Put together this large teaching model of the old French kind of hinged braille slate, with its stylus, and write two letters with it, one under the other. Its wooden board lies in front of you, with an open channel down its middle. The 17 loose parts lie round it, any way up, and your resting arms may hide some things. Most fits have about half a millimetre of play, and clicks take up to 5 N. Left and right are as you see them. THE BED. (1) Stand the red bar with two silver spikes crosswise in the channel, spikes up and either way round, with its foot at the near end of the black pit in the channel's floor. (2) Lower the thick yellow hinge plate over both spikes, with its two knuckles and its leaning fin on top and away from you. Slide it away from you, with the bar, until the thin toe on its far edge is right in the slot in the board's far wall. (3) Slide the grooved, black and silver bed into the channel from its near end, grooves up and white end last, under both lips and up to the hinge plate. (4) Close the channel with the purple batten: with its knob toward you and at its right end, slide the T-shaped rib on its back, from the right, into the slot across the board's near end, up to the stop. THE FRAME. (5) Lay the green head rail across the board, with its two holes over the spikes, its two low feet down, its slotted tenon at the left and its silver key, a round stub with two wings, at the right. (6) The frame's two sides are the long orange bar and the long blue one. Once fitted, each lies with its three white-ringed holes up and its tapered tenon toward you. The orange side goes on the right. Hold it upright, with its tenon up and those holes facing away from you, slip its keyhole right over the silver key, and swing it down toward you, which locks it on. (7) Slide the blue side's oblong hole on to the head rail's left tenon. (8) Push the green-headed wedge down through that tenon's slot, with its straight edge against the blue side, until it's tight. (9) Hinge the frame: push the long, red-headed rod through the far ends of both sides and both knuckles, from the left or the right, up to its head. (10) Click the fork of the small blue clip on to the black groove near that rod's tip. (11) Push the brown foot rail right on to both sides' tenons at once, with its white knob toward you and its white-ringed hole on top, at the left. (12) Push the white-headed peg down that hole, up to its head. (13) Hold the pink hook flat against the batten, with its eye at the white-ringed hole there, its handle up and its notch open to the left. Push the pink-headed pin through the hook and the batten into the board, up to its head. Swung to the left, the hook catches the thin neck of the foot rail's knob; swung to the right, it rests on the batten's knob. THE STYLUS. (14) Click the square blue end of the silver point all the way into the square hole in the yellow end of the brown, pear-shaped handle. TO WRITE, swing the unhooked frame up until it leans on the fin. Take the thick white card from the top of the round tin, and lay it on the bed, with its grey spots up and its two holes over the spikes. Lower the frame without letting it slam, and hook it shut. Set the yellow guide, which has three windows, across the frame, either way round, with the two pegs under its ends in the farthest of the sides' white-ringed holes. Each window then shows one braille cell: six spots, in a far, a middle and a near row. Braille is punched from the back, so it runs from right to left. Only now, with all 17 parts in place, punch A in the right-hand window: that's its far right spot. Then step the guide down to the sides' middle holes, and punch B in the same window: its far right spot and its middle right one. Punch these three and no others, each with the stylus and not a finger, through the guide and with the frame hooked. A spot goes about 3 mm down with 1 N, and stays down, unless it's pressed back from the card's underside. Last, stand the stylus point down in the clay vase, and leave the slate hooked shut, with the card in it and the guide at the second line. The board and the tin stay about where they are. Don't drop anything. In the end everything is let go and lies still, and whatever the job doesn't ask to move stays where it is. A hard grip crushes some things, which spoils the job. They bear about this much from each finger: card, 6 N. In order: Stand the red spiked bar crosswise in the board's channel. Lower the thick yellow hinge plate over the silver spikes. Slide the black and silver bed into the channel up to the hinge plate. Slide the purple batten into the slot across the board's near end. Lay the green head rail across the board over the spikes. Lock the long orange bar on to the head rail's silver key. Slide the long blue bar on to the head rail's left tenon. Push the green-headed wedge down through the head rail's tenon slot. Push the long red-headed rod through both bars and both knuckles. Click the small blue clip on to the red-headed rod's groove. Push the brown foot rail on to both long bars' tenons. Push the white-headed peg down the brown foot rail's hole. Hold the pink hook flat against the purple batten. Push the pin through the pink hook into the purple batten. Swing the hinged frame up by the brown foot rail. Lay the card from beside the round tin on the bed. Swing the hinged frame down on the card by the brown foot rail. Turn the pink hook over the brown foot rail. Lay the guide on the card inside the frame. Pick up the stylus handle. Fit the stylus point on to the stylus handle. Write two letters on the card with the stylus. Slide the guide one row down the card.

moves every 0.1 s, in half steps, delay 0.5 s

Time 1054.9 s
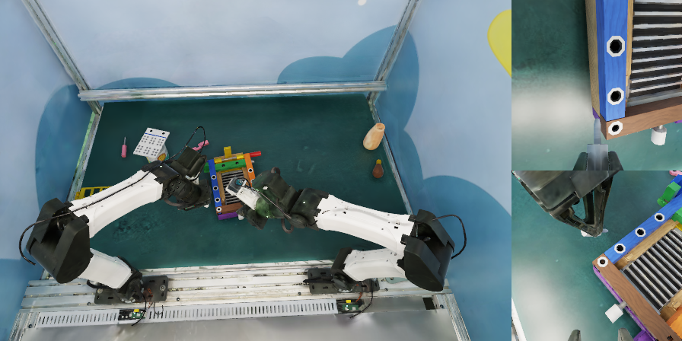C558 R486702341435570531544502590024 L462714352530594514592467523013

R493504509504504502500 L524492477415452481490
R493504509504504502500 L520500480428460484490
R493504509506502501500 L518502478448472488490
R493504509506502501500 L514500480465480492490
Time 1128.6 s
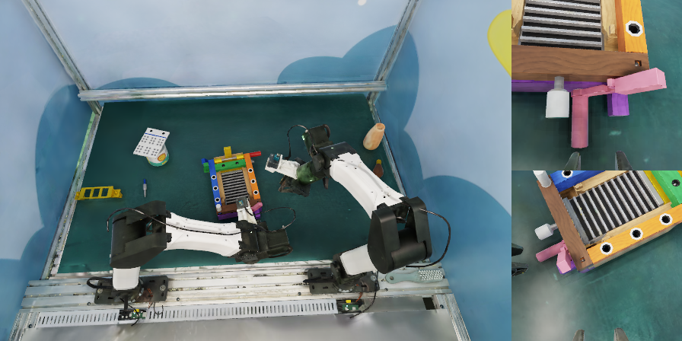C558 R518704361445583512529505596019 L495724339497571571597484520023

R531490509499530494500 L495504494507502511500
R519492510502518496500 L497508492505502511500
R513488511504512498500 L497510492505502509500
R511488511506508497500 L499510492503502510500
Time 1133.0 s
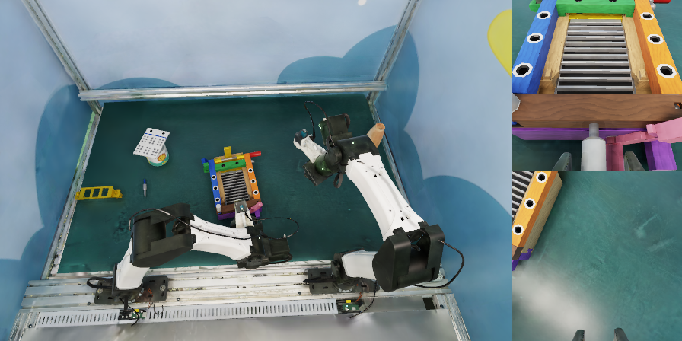C558 R537695367474591534580500561019 L488725346482551584597497523034

L491506507
L491506507
L491506507
L491506507
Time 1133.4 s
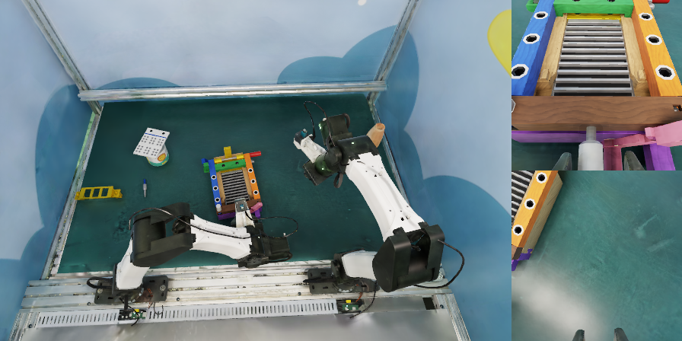C558 R537695367474590534580500561019 L489726347482551584597497522034

L491506505
L491504505
L494502503
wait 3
L498500502500500500495
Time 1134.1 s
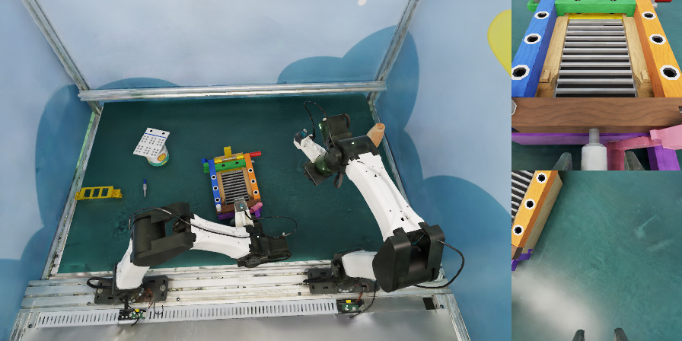C558 R537695367474590534580500561019 L488726347482551584597498522034

L500498502500500500495
L500498502500500500495
L502498500500500500495
L502498500500500500495
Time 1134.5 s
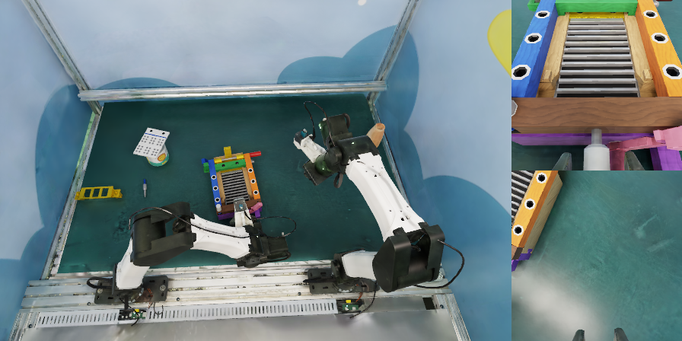C558 R537695367474590534580500561019 L487727347481551584597498522034

L502498500502500498495
L502498500500500498495
L502498500500500498495
L500498500500500500495
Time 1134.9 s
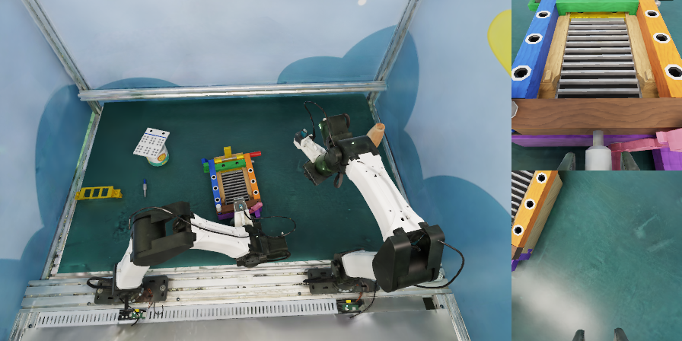C558 R537695367474590534580500561019 L487727348481551584597499522028

L500498500500500500495
L500498500500500500495
L500498500500500500495
L500498500500500500495
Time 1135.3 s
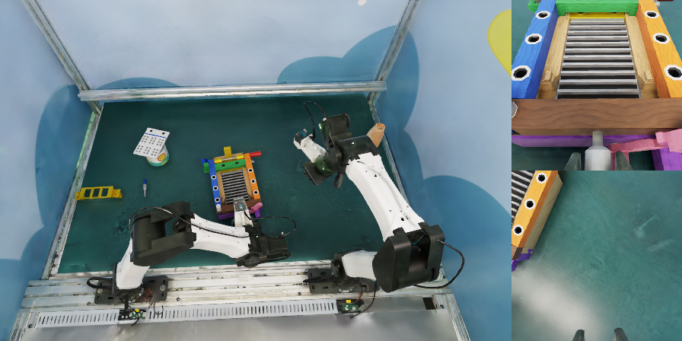C558 R537695367474590534580500561019 L487727348481551584597499522021

L500498500500500500495
L500498500500500500495
L500498500500500500508
hold
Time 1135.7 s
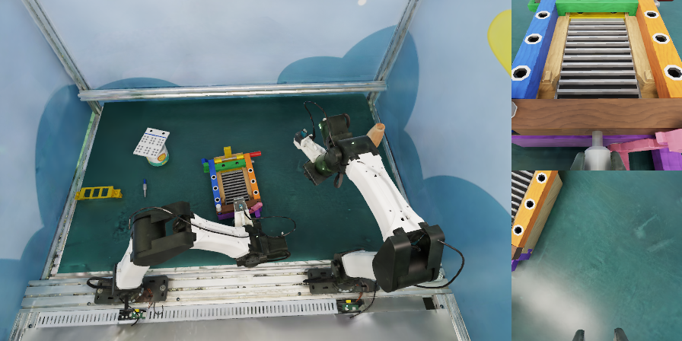C558 R537695367474590534580500561019 L487727348481551584597499522016

hold
hold
L500490500
L500482500
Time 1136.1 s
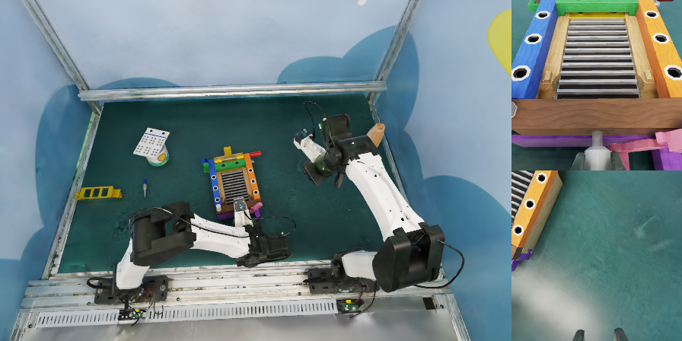C558 R537695367474590534580500561019 L487727348481551584597499522016

L500462502
L500444504
L499416510
L502396516
L499382524501500494500
L495380531
L493382541
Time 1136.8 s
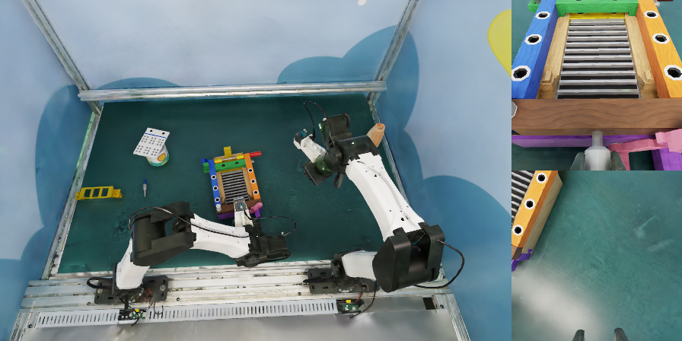C558 R537695367474590534580500561019 L487726348481551584598500522016

L491384549
L488388556
L487390562
L486398570
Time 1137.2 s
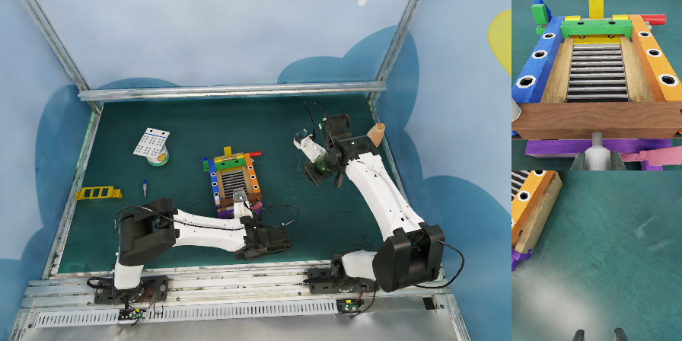C558 R537695367474590534580500561019 L487714349481552584598500522016

L484404574
L483414578
L483422580
L483430584502500498500
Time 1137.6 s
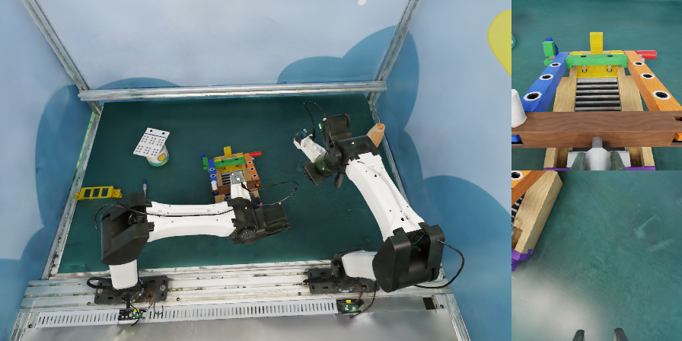C558 R537695367474590534580500561019 L486699355482552584598500522016

L484436588
L484446590
L488454590
L496468569
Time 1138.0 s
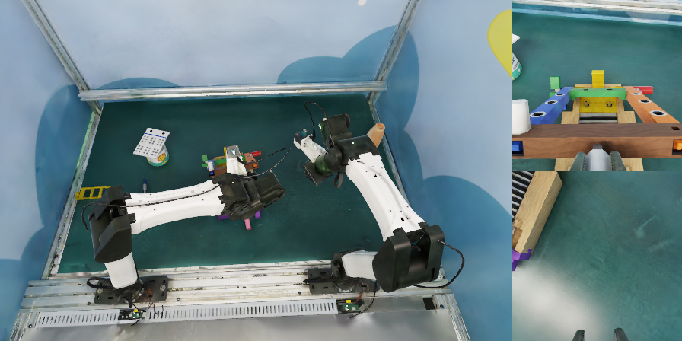C558 R537695367474590534580500561019 L483685366481550584597499523016

L498474571
L495476577
L496478569
L493482577
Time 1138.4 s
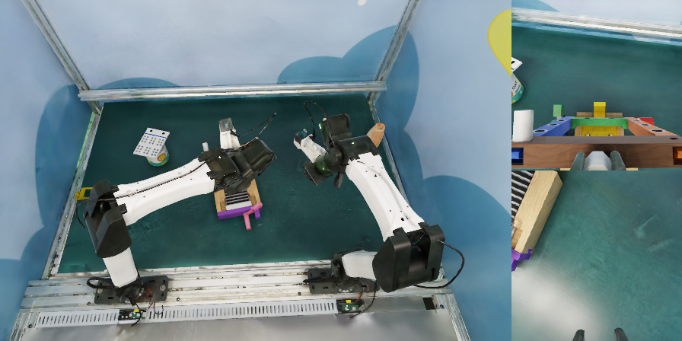C558 R537695367474590534580500561019 L479676379480551584597498524016

L493486581
L498488569
L495492567
L499496561502506498500
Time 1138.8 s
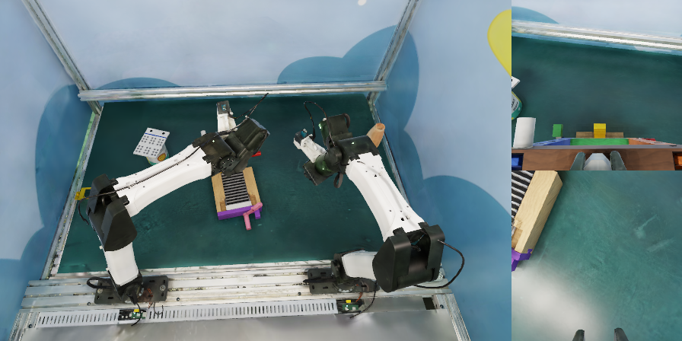C558 R537695367474590534580500561019 L477672390480551584597499524016

L502496550502506498500
L500498550
L501498548
L504498540
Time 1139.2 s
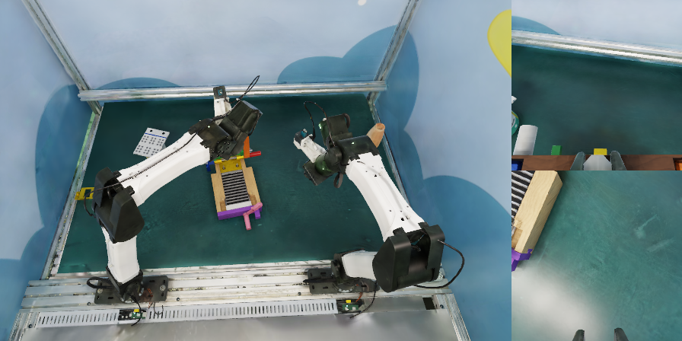C558 R537695367474590534580500561019 L475671400479551584597499525016

L506498538
L506500534
L504500536
L504500536
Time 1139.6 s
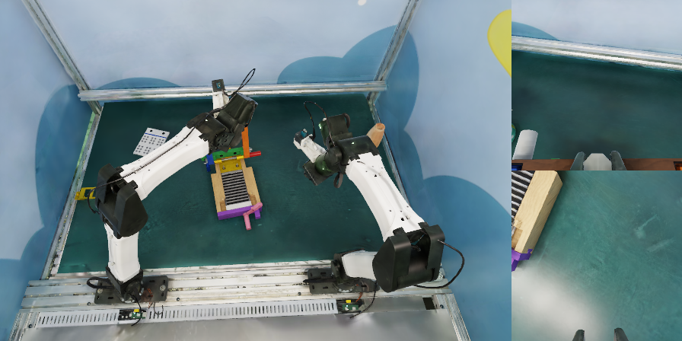C558 R537695367474590534580500561019 L473671406480551584597499524016

L506500532
L507500529
L508500531
L507500529
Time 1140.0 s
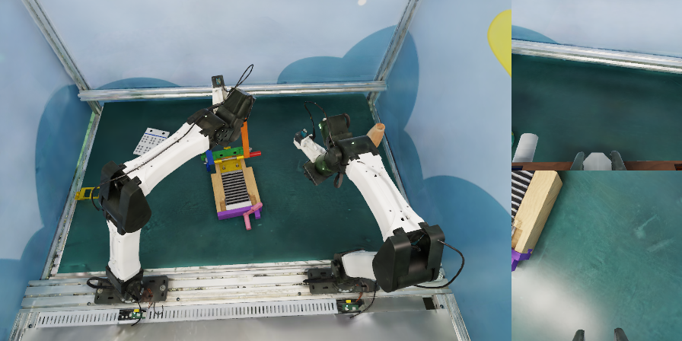C558 R537695367474590534580500561019 L472671410479551584597500524016

L507500527
L507500525504504496500
L506498521
L508498519
